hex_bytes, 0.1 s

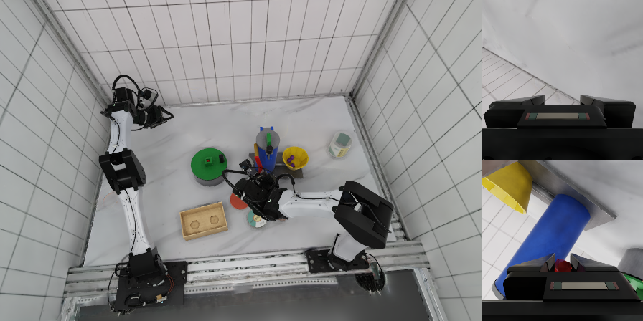R 59 826 428, 7 46 89, -82 53 -21, 21. L -329 840 701, 62 63 46, -75 65 11, 47. Camera 933, -2 86 50, 100 2 0

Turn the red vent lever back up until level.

7E97707EA86481F72CC9180080080080080080081C
